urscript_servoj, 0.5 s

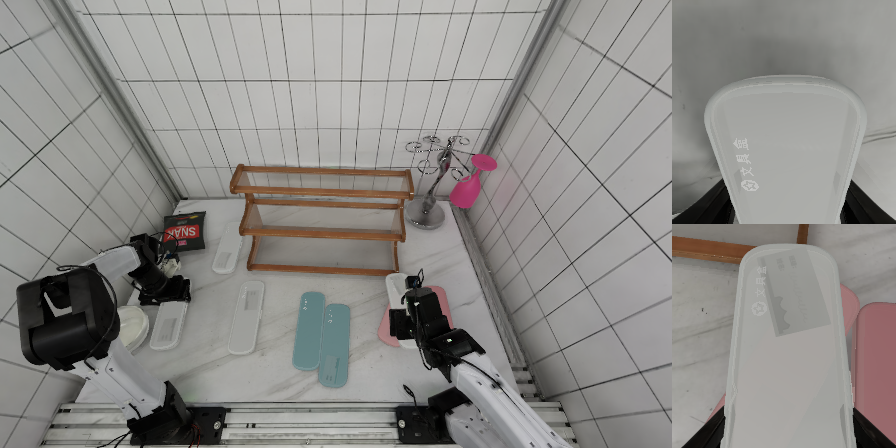R joints 20 50 24 -28 9 12, 235 -252 67, 61 4 -79, 6 -100 0, 72. L joints 21 107 68 -51 0 14, 304 426 13, 0 0 -100, 13 -99 0, 72. Camera -56 -59 791, 65 0 -76, -1 -100 0
servoj([0.3426, 0.8715, 0.4246, -0.4855, 0.1520, 0.2132]) # right
rq_move(56) # right
servoj([0.3747, 1.8757, 1.1937, -0.8873, 0.0003, 0.2506]) # left
rq_move(56) # left

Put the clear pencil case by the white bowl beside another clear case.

rq_move(169) # right
servoj([0.2907, 1.8211, 1.2373, -0.9975, -0.0018, 0.1670]) # left
rq_move(167) # left
